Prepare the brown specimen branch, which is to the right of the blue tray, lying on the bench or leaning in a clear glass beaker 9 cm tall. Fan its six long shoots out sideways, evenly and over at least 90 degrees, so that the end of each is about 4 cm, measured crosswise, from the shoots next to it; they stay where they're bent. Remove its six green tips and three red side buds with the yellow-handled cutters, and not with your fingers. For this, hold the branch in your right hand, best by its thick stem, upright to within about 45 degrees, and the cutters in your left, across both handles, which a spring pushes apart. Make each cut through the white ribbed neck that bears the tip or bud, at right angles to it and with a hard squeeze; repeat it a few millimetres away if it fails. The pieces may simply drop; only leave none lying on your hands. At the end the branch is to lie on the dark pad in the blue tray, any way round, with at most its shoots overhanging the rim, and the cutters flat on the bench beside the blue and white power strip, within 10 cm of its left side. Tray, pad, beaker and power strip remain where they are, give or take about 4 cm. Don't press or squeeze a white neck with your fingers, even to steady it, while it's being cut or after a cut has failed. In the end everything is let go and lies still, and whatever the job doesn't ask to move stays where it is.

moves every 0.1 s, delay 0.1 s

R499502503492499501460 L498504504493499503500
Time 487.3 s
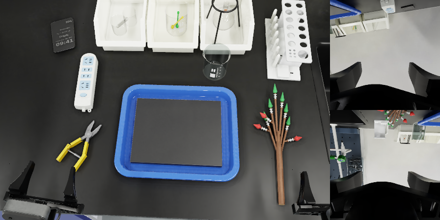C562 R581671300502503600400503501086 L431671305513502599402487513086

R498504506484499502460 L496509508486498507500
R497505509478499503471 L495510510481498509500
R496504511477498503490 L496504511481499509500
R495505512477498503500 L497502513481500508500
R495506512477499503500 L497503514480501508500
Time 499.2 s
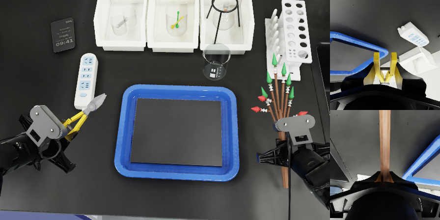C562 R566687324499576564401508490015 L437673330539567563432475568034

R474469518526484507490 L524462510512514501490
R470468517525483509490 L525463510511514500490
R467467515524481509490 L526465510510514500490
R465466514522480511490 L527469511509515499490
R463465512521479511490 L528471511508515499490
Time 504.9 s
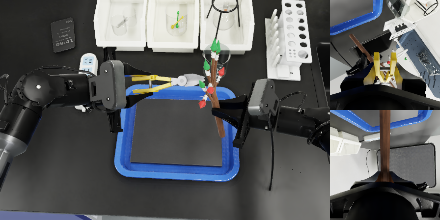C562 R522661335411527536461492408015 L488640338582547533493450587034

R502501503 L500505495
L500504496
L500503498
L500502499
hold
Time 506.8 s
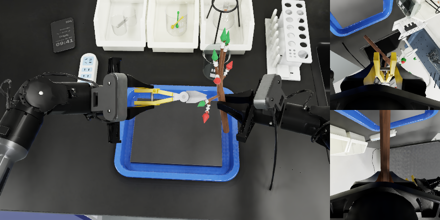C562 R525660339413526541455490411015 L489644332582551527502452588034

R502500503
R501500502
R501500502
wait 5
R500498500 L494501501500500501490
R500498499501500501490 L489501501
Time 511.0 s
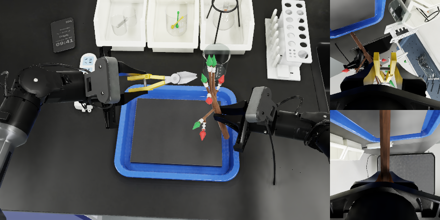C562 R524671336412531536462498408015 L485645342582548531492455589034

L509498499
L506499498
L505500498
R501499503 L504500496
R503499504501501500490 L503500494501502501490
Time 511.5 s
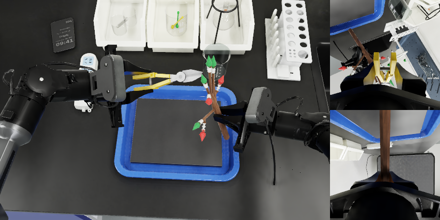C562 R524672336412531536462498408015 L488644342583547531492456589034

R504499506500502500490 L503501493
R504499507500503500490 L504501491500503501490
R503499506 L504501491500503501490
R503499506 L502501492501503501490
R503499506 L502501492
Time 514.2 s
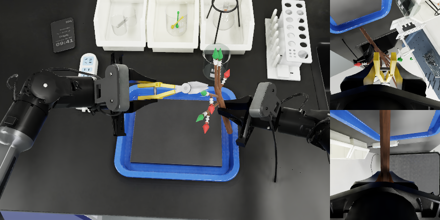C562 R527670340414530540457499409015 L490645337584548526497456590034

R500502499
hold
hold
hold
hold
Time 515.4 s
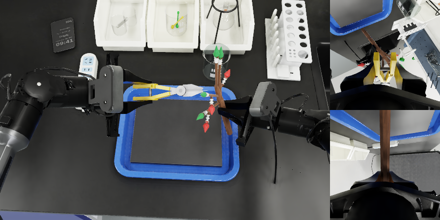C562 R527671340414531540457497410015 L487645336584549524500455589034

R497489506519494495490 L490509504494496501490
R496487508522493494490 L492510505493496501490
R496487507522493494490 L493510505492495501490
R495487506522493494490 L493510506493495500490
R495491503516495496490 L494508507494495500490
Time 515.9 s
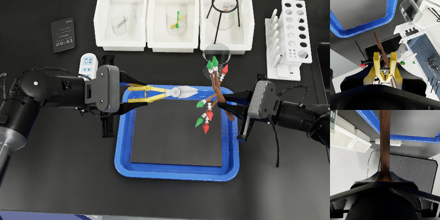C562 R527668343414528542463521409015 L485647336582552524499459591034

R495491502514495496490 L495507507495496500490
R495491502514495496490 L495508507494496500490
R495490503515495496490 L495508507494496500490
R493491503516494495490 L497508507494495500490
R492491503517494495490 L500508507494495500490
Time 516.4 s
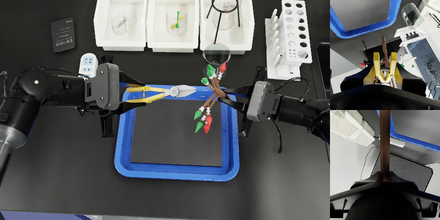C562 R527665345414527543469540413015 L484649336581554523497464593034

R493493501513495496490 L500507507495495500490
R494495499509496497490 L500506507496496499490
R495496498505497499490 L499504507498497499490
R495497498503498499490 L499503507498497499490
R495497498502498500490 L499503507498497499490
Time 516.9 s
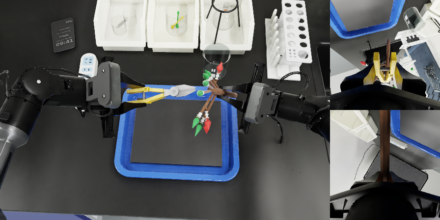C562 R526664346413526543475551418015 L484650337580555523496467594034

R496496498502498500490 L499503507498497499490
R497497499 L499502506
R498498499 L499500504
R498499498 L499499503
hold
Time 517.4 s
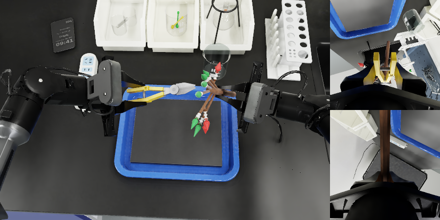C562 R525663346413525542476552418015 L484651338580556524494469595034

hold
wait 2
R500501499500500499490 L504496502
R499502498 L507493503501499499490
R499502499501499499490 L505494503
R499502499 L507496500
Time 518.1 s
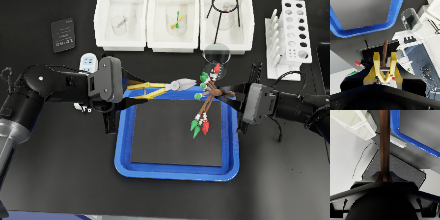C562 R524663346412525541477552418015 L485649339580555525492469595034

R500503500 L509498499
R500503500 L508499499
R500503500 L505500499
R500503500 L504500500
R499503498 L503500501
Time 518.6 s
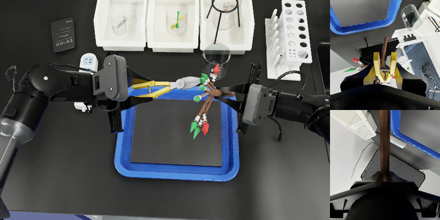C562 R524664346412525541478554419015 L487648339580554525491469595034

R498503497499499499490 L501500503501500500490
R496504496 L502500505501499500490
R494504494500498498490 L502498506501498500490
R495504495 L502498505
R497503497 L502498502
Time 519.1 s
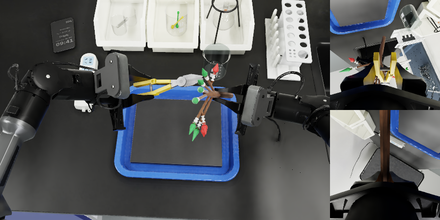C562 R523664345412526539479554418015 L488648341580554526490469595034

R499503498
R500503499
R500503499
R501503499
R501502500
hold
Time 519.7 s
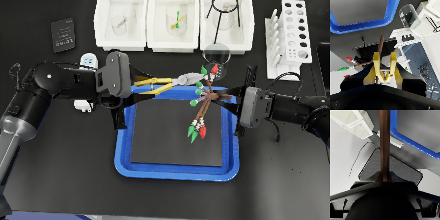C562 R523665344412527539480553418015 L488648341580553527489469595034

hold
hold
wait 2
R497499498500499500490 L500500504501499499490
R495500496 L501500507
R493500494500497499490 L501501509501498499490
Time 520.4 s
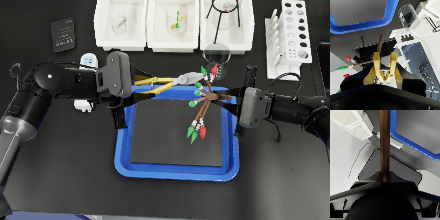C562 R522665344412528539481553418015 L489648341580553527489468594034

R493500493500497499490 L502502509500497499490
R493499493500497500490 L502502510500497499490
R493498493501497500490 L501502510500497499490
R495498495 L501502508
R497497496 L500502505
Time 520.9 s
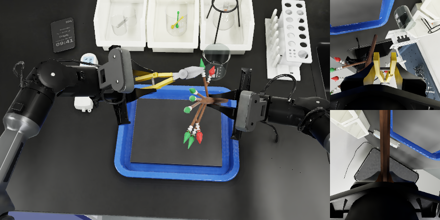C562 R520666342411529536484554417015 L489648345579553531486467593034

R498497498 L501501503
R499497498
R499497498
R499498498
R499498499
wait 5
R500498500 L495501499
R500497500 L489502499
R500497500 L486503499
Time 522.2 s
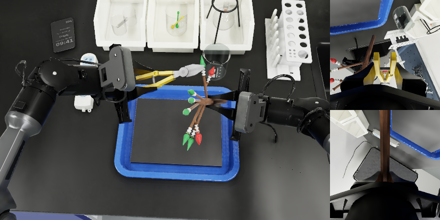C562 R519666341411529535485554417015 L489649346579552531485468593034

R501496501500500501490 L484504498
R508499505499502502490 L489503491502505502490
R514501510498504502490 L494501485504508502490
R517503512498506502490 L498499481505510501490
R515504512498506501490 L499498483504508500490
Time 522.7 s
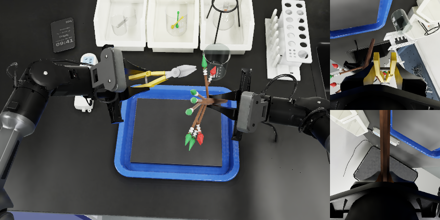C562 R520665341410527535484554417015 L485650346580552531487465593034

R513506511498505501490 L501498485503507500490
R512507510497505501490 L502498486502507500490
R512508510497505501490 L503499486502507500490
R512510510497505501490 L504499486502507499490
R512510510497505501490 L504499486502506499490
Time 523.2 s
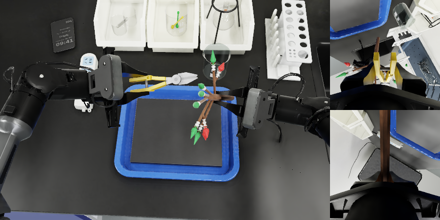C562 R524665344412527539480554418015 L485649343582550528493460591034

R512510510496505501490 L504499485502506499490
R510510509496504501490 L503499487501506500490
R507508507497503501490 L502500489500505500490
R506508505497503501490 L502501490499504500490
R505506505497502501490 L501500491499503500490
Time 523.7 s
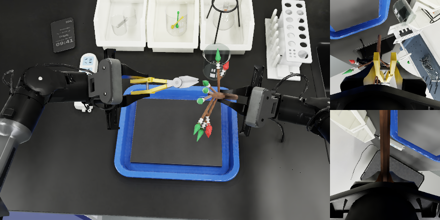C562 R526666345413527541478553418015 L486648342583549528495457590034

R505506505497502501490 L501500491499503500490
R504506505498502501490 L501501491499503500490
R503504503 L501501492
R502502502 L501501495
R501502501 L500501498
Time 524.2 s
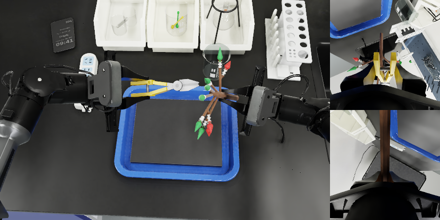C562 R527667346413527542476551417015 L486648340583549526497457590034

hold
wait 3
L503499499
L506498497
R500501500500500499490 L509497497500500499490
L510497497
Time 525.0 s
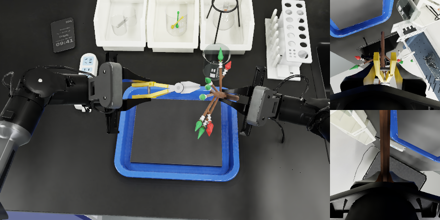C562 R528668346413527542476551417015 L487648339584549524499458591034

L507498500
R500501501 L505498502
L504498503
R499502499 L503497505
R498502498500499498490 L501496507501497499490
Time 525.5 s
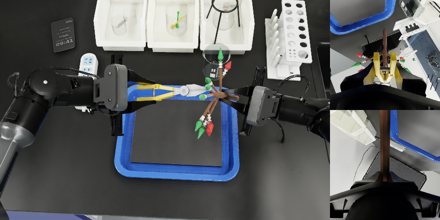C562 R528668346413527542476551417015 L490648337584549523500459591034

R496503497 L501495509501496498490
R494504495500498498490 L502494512501496498490
R495503496 L502495510501496498490
R496502496 L502496509501497499490
R497502497 L501498508
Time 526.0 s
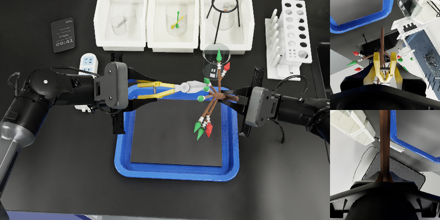C562 R527668346413528542477551417015 L490647338585547524497458591034

R497502497 L501498507
R497502497 L501498507
R497502497 L501498507
R498501498 L501498506
R499500498 L500499504
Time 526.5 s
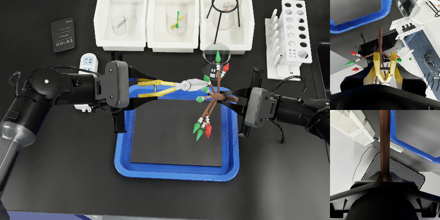C562 R527669346413528541477551417015 L490646339584547526496458591034

L500500502
hold
hold
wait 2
R498500498501499499490 L500499503
R496500497 L501498505500499499490
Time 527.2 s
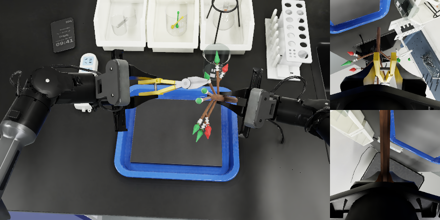C562 R527669345413529541478551417015 L491646340584547527495458590034

R494500495501498499490 L501499507500498499490
R494500495501497499490 L500499508500497499490
R496500496 L500499506
R498499498 L500499502
R499498499 L501500500
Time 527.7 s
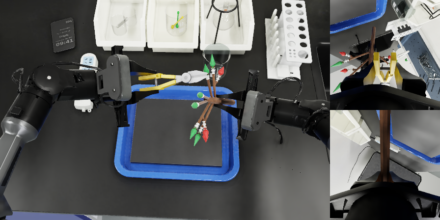C562 R525670344413530539481551416015 L491646343584546529492458590034

R499498499
R499498499
R499498500
R499498500
R499498499
R499498500
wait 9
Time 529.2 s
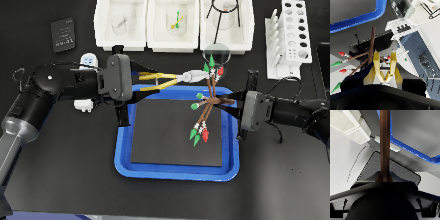C562 R524670344413530538481552417015 L491646343584546529492458590034

hold
R500499500 L494501501
L489503502
R501498500 L486503501
L485504501500501501490
R503500499494502503490 L487495499502501501490
R505502499488505505490 L490486497504502501490
R506504499484506506490 L494481495506503500490
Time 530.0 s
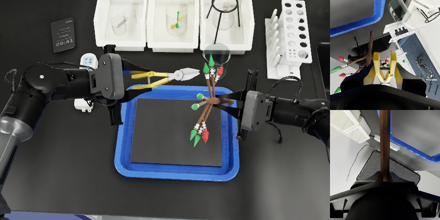C562 R524669343412529537481550416015 L486646345583546531490457590034

R506505499484507506490 L496479495506503500490
R507506500486507505490 L497481495506503501490
R507505501489506504490 L498485496504502500490
R507504502490505503490 L499488497504502500490
R507505503491505503490 L499489497503502500490
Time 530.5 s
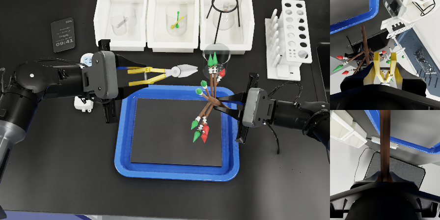C562 R524670342412530537475535410015 L485641343584543532492452587034

R507505502491505503490 L500488497504502500490
R507506501491505502490 L501487497504502500490
R506507501490505503490 L501487497504502500490
R506506502492505502490 L501490498503501500490
R506505502495504501490 L501493498
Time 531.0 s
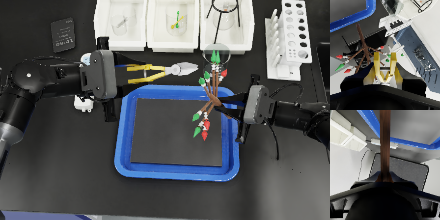C562 R525671342412530537471527408015 L486638343584542533492449586034

R506504503496503501490 L500494499
R506504503497503501490 L500495499
R505504503497503501490 L500495499
R504504502498503500490 L500496499
R502503501 L500497499
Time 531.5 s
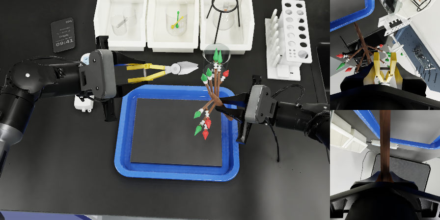C562 R526671342412530537469524408015 L486637343585541534492448585034

R502502502
R502500502
hold
hold
hold
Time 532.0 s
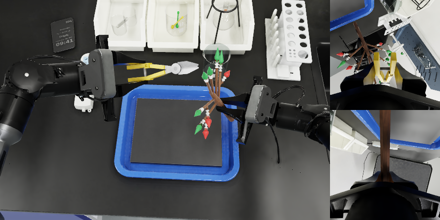C562 R526672342413531539467523408015 L486636343585541533492448585034

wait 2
R500501500 L504499498
R500501501 L508497495
R500502501 L511496495
R500502501 L511496498500500499490
R500502501 L507497501
R500502501 L505498503
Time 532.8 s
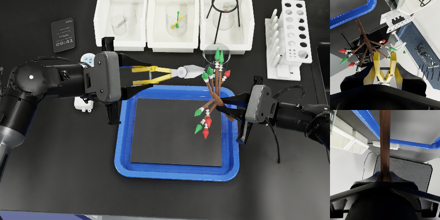C562 R526672342413531539467523408015 L489635340585542531494448585034

R500502501 L505498503
R502502503499501500490 L505500501
R503501505 L504502499500500500490
R504501506499502500490 L503503497
R505500506499503501490 L503504495500502501490
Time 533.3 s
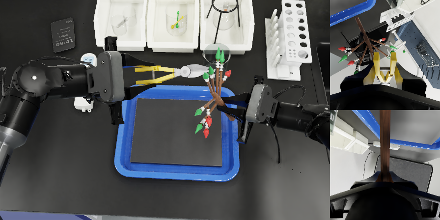C562 R527672343413531539467523409015 L490634340586541531494448585034

R504500505 L502504496
R502500504 L502505497
R501500503 L502505497
R501501502 L502505498
R501501502 L502505498
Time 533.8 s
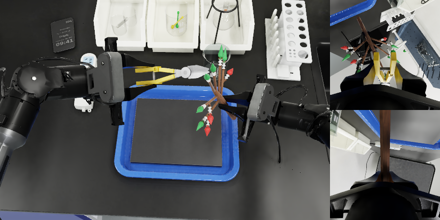C562 R528671344414530541465523409015 L490634339586541531494448585034

R500501502 L502505497
R500501502 L502505498
L501504498
L501502499
hold
hold
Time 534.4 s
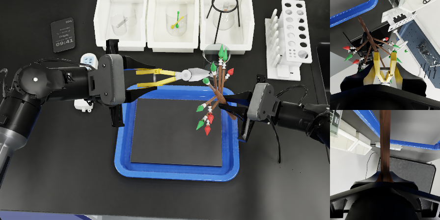C562 R528672344414530541464522409015 L491635338586542530495448585034

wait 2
R498499498500499500490 L500501503499499500490
R496499497501498499490 L500502506
R494497496500498500490 L502506508499498501490
R493496496 L503508509
R494496496500498501490 L503509510
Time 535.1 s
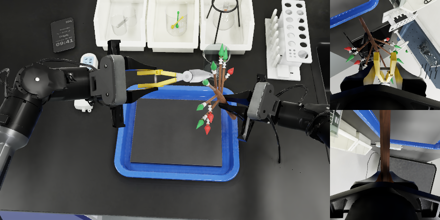C562 R528672344414530541464521409015 L491636339586542530496448585034

R494496495 L503509510
R492495494502497501490 L503509511
R490495492502496500490 L503510511499498501490
R488495489502494500490 L502509513499497501490
R486494487503493500490 L502509514499497501490
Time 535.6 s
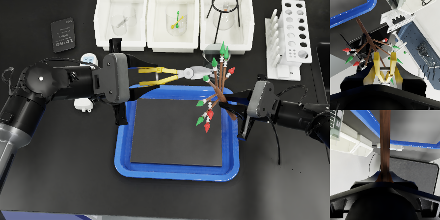C562 R528672345415531543461519410015 L492636341585542532494448585034

R486494486504493500490 L502508511
R486493486505493500490 L501509509
R487493487505493500490 L502509507
R488492488505493500490 L502509506
R489491488505493500490 L502509506
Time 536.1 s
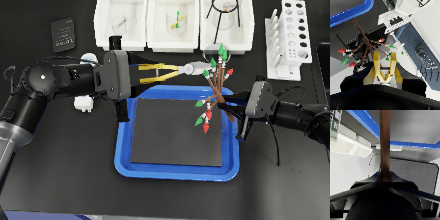C562 R528673345415532542462518409015 L492636342585541533492447585034

R489491488505493500490 L501509506
R490492489504494501490 L501510504
R493492492503495501490 L501509503
R501498500 L498500502
R505502504 L497495502
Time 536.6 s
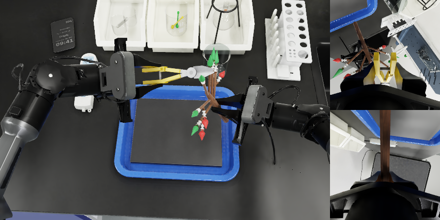C562 R523670341412529536469522407015 L493640343584544532495449586034

R505503503 L497495501
R504503503 L497495501
R504503503 L498495501
R503502503 L499495501
R502502502 L499496501
R502502502 L499496500
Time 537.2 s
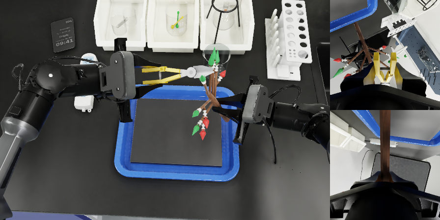C562 R524670341412529537469522408015 L493640343584544532494449586034

R501502501 L499496500
R501502501 L499498500
R500502501
hold
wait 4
R502503501500501499490 L498495497500500499490
